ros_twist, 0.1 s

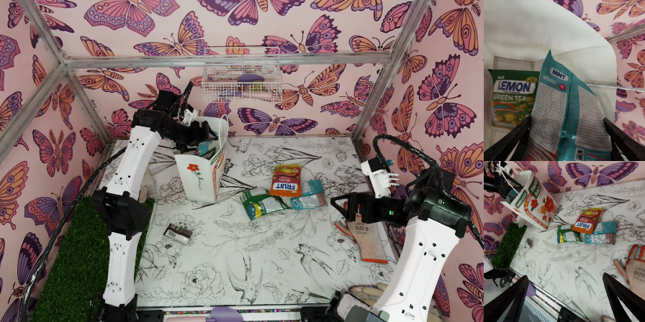R 223 -303 315, 59 52 -62, 30 -85 -42, 94. L 497 83 247, 30 -62 -72, -11 -77 62, 84. Camera -112 -30 898, 63 -1 -78, -2 -100 0

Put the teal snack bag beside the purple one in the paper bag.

right_twist: {linear: {x: 0.000, y: 0.000, z: 0.000}, angular: {x: 0.00, y: 0.00, z: 0.00}}
right_gripper: {position: 0.094}
left_twist: {linear: {x: 0.003, y: 0.002, z: -0.034}, angular: {x: 0.15, y: -0.04, z: 0.00}}
left_gripper: {position: 0.079}
